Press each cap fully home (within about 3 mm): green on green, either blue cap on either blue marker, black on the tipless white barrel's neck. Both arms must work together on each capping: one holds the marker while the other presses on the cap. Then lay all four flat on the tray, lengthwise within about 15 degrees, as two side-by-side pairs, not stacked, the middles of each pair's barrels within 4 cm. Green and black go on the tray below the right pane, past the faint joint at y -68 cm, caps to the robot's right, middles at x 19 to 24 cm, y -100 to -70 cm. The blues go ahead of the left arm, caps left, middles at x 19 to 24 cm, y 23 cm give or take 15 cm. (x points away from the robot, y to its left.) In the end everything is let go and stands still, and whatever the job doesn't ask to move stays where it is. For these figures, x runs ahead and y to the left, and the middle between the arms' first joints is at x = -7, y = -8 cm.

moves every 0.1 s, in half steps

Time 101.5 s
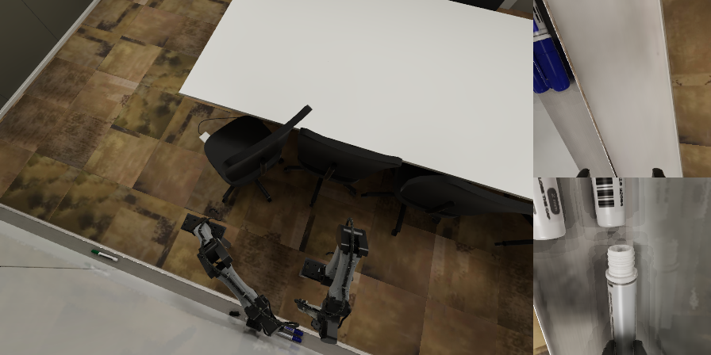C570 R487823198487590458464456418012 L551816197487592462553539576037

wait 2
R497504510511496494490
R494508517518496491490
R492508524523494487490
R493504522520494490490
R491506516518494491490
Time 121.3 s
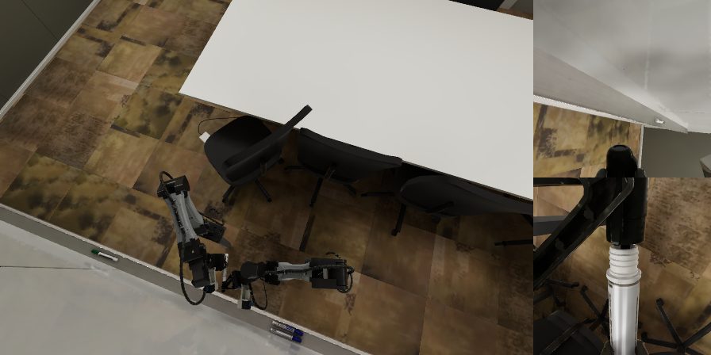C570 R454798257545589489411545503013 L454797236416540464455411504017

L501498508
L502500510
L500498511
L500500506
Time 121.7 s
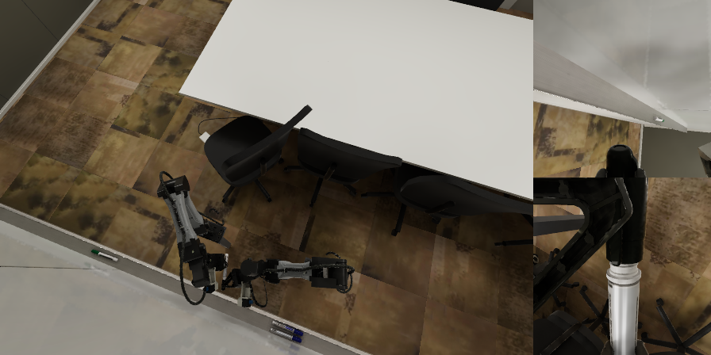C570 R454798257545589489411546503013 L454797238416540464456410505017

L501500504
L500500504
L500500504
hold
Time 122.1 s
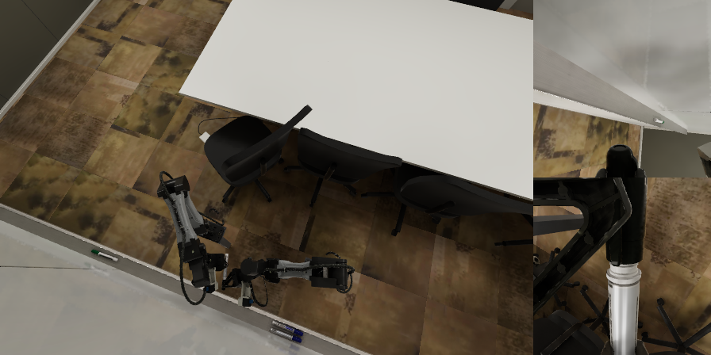C570 R454798257545589490411546503013 L454797238416540463456410504017

hold
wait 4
R499500498 L496502523503506501490
R499500496 L494504541504510500490
R500500494498502501490 L493504543504512500490
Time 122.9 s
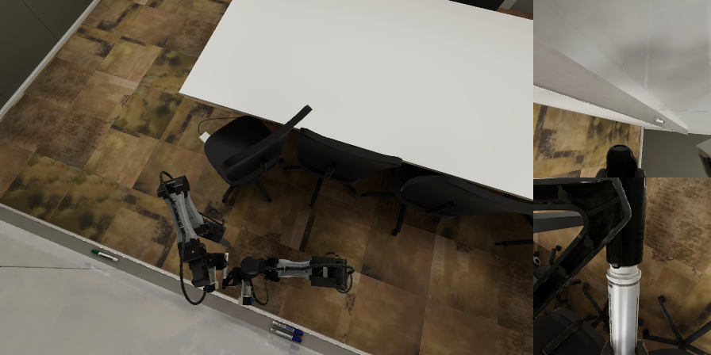C570 R455798258546588492412546503013 L454797239416540463455411505017

R498496484493502503490 L492502548506516500490
R496494474488504502490 L489502551507520502490
R496492467486504503490 L487502556509522501490
R497492465484506504490 L486500554509522501490
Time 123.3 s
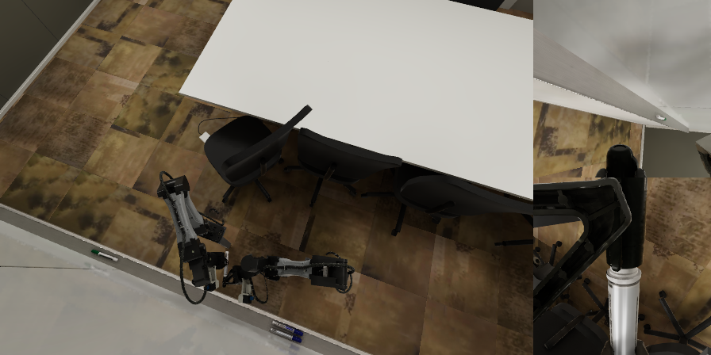C570 R455798259546588494412547504013 L454798241416540464455411505017

R495490457480506503490 L486500559510524503490
R494488451478508504490 L486500561510526503490
R496486448475508503490 L487500563510526503490
R494484445474508504490 L486502565509528501490
R495482442474508504490 L486502570511528502490
R493482443474508504490 L485502568511528502490
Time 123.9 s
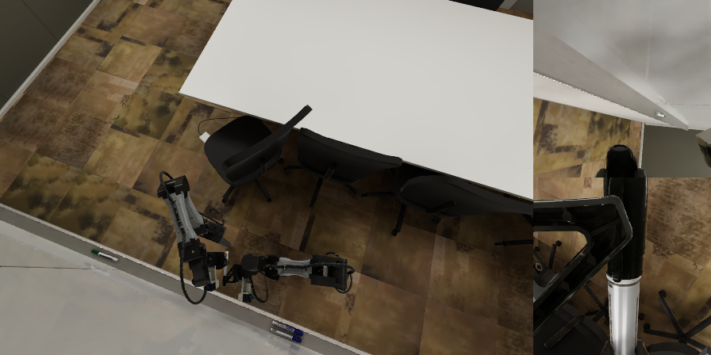C570 R455798259546588494412546504013 L454798242416541465455411504017

R495482440474508504490 L485502568511528500490
R495484440472508504490 L486502565509528501490
R495484440472508504490 L486502565509528501490
R494484438472508504490 L486502565509528501490
R495484440472508504490 L486502565509528501490
R494484438472508504490 L486502565509528501490
R494484438472508504490 L486502565509528501490
R497488458480506503490 L491502544506520500490
R498494477488504502490 L495502526503512501490
R498496488494502500490 L499502513502506499490
R500500500500500500490 L501500502500502500490
L501500502500502500522
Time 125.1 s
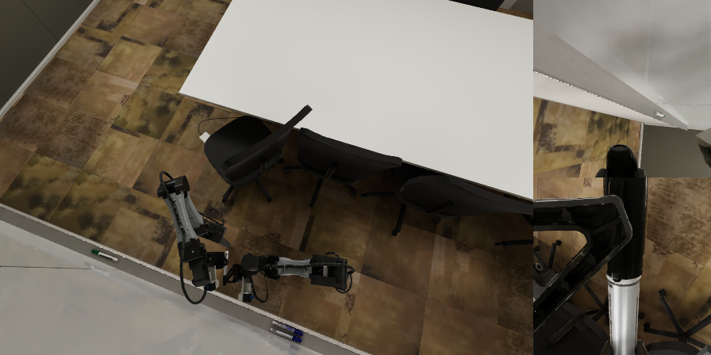C570 R455798260546589494412546504013 L454798242416541465455411504017

L500500504500502500522
L504500505500504500518
L509498501
L526490501
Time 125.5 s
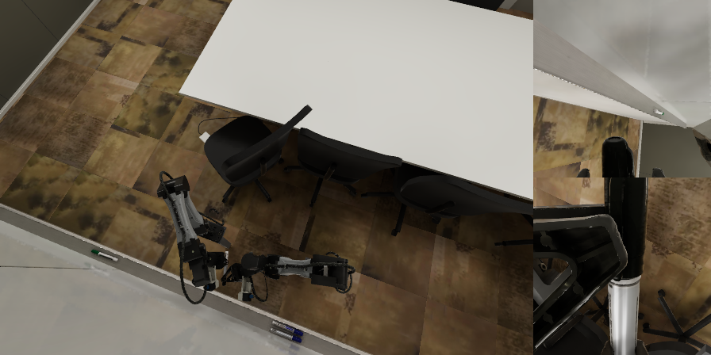C570 R454798260546589494411546504013 L454797243415540466456410504037

L546484502
R475502496501510502490 L572482499
R449506494504522505490 L592486493499500492500
R414510494509536507490 L596496488498498490500
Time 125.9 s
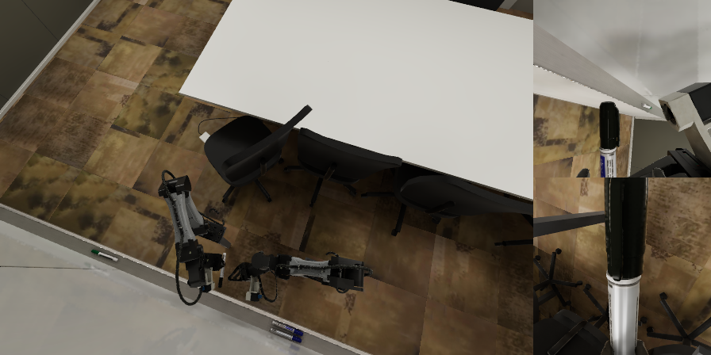C570 R450798257544589490412545512013 L464789244412536468461408504037

R394514501514544508490 L591504485498498488500
R382516510516546509490 L577518484497496486500
R383518518519546510490 L566526484496496484500
R384520522518544508490 L544534486496496484500
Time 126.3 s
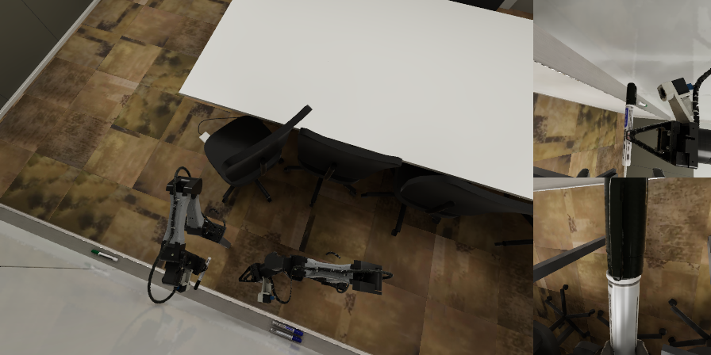C570 R430799255536592482418540541013 L474784243412535468462408504037

R385520524518544508490 L527536488496496484500
R381518523518544508490 L515538490496496484500
R378512522515544507490 L514534491497498486500
R374510522513544506490 L512532491496498489500
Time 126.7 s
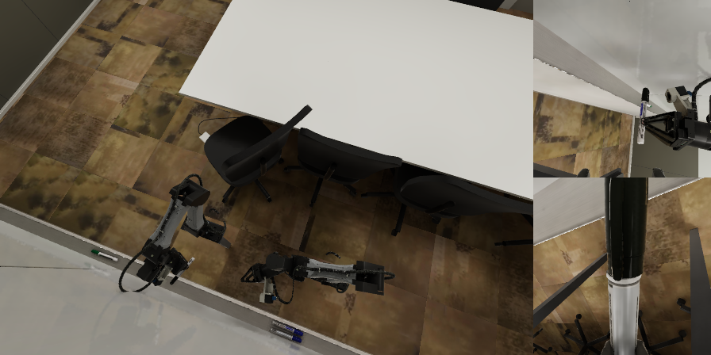C570 R408802257526594479434533567013 L476786243413537468460409504037

R372510524513546506490 L512528491496498491500
R373512526510544505490 L510526492496498491500
R370512523508544505490 L506516493497498493500
R367512522507542506490 L502510495
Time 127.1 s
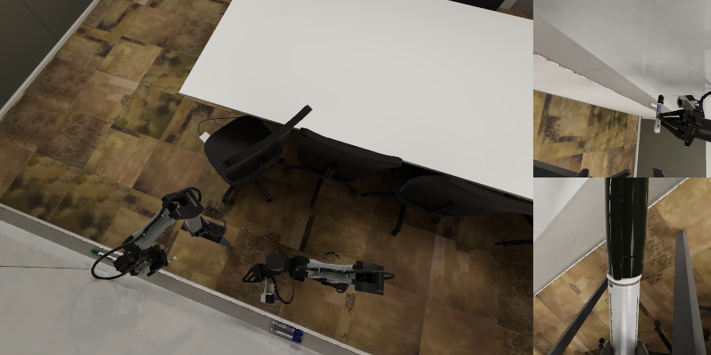C570 R388803260519596478452528583013 L477788243414540468457410504037

R369512521507542506490 L501506497
R369512521507542506490
R368512524504544505490
R366514525504546505490
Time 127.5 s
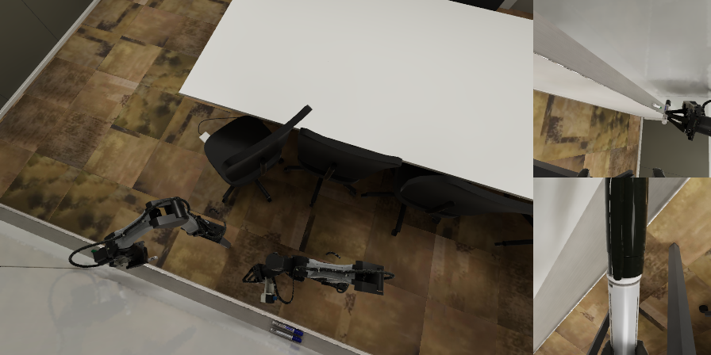C570 R363805264509597477475525594013 L477789242415541467456410505037

R367516526503548503490
R369516526501548504490
R369518528501550504490
R370518530501550504490
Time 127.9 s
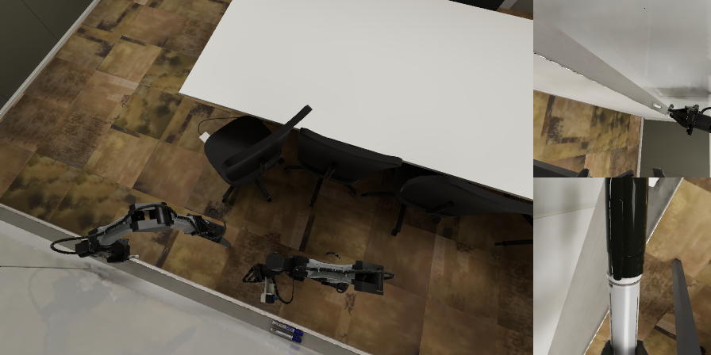C570 R340807268499597476497524597013 L477789242415541467455411505037

R370520530500550504490
R371522531499550503490
R371524533497552503490
R385532528497548503490
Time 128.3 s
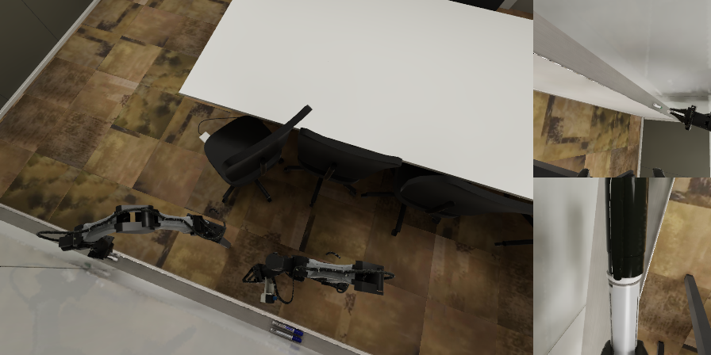C570 R318810272490597476519525595013 L477789242415541467455411505037

R400540523499544503490
R437550509499530498490
R465556498499520498490
R489542498499512498490
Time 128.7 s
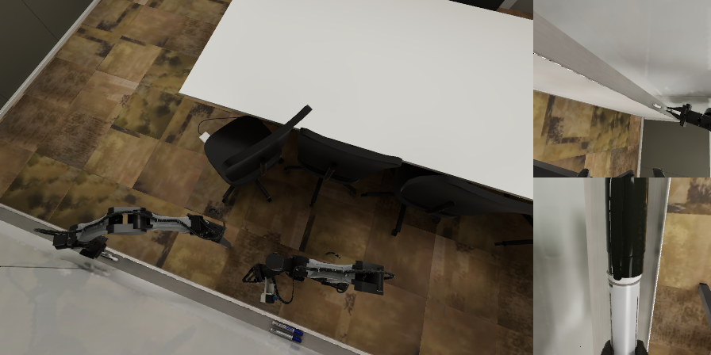C570 R308815273486596477531527591013 L477789242415541467455411505037

R497528499501508497490
R505522502500506496490
R510522503502504493490
R510522505502504493490
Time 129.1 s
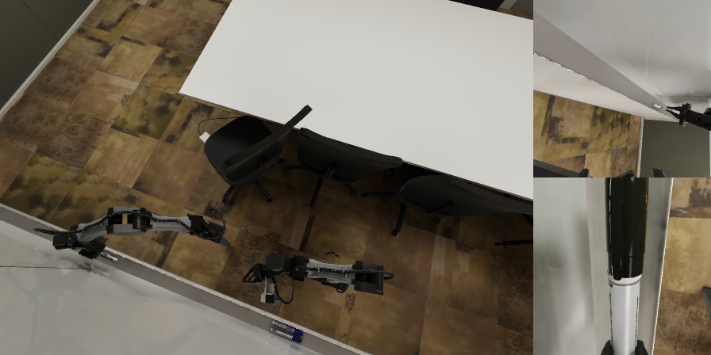C570 R306816273483596477533528590013 L477789242415541467455411505037

R512522504502504493490
R512522504502502493490
R510516503502502495490
R505510502
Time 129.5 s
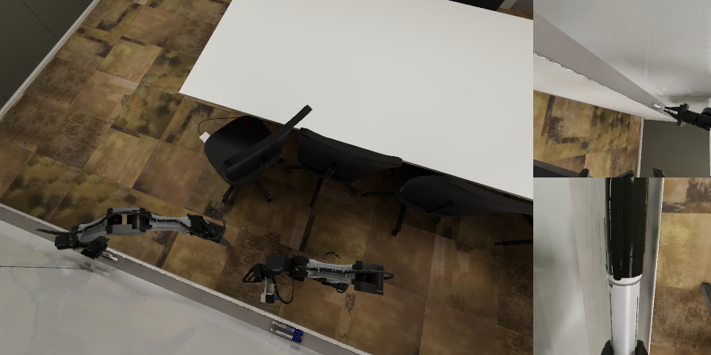C570 R307819274485596478535526590013 L477789242415541467455411505037

R503502501
hold
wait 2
R500510504
R499522509502498499490
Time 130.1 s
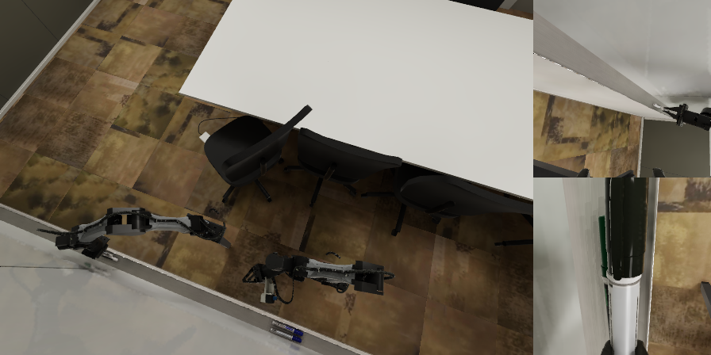C570 R307820274486597478535525590013 L477789242415541467455411505037

R498528511504498499490
R495530510
R495524508
R494520507
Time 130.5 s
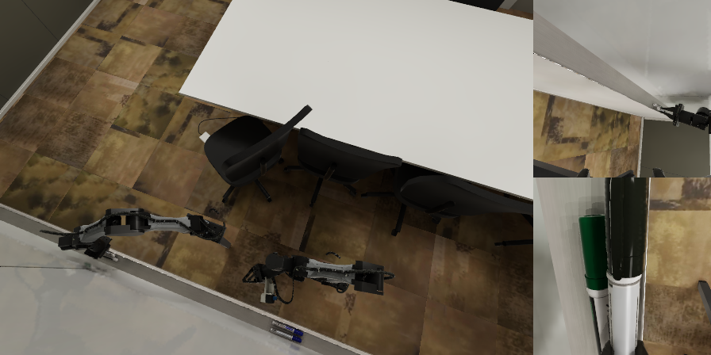C570 R308824274487597479536524590013 L477789242415541467455411505037

R493512505
R495510504
R497508499
R498506494
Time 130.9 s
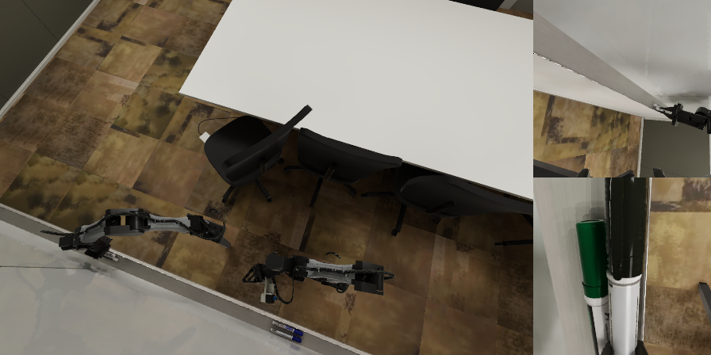C570 R307825274486597480536524590013 L477789242415541467455411505037

R498504488498498501490
R499504485496500501490
R498502484494500502490
R500502478493498503490
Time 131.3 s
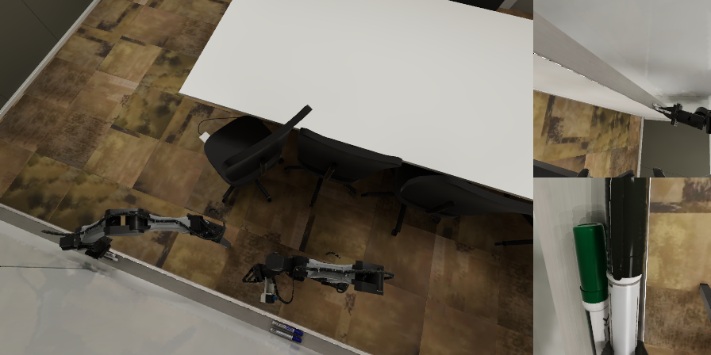C570 R307826274486597479536524590013 L477789242415541467455411505037

R500500478493498503490
R500496477493498503490
R500494478493498503490
R501494480494496502490
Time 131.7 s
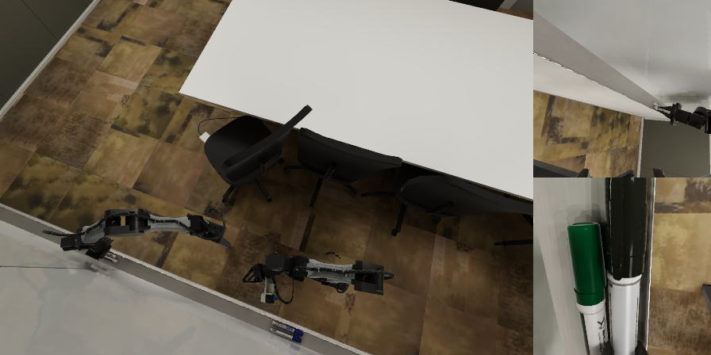C570 R307827274485597479536525590013 L477789242415541467455411505037

R500492483494496502490
R498490484494498502490
R498490484494498502490
R499490485
